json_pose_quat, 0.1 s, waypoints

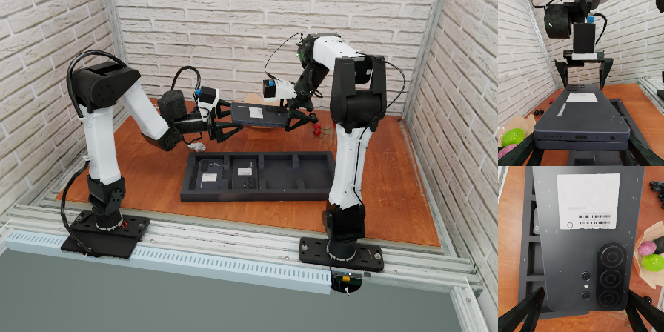R 325 -131 204, 9 43 -90, 94 26 21, 92. L 292 6 209, 25 -96 9, -94 -26 -22, 78. Camera -601 -174 701, 80 13 -59, 16 -99 0
{"right": {"position": [0.325, -0.131, 0.204], "rotation": [0.094, -0.574, -0.787, -0.204], "gripper": 0.092}, "left": {"position": [0.292, 0.006, 0.209], "rotation": [0.384, 0.485, -0.471, 0.629], "gripper": 0.078}}

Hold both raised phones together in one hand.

{"right": {"position": [0.330, -0.129, 0.204], "rotation": [0.087, -0.574, -0.786, -0.214]}, "left": {"position": [0.291, 0.006, 0.209], "rotation": [0.384, 0.484, -0.471, 0.630], "gripper": 0.037}}
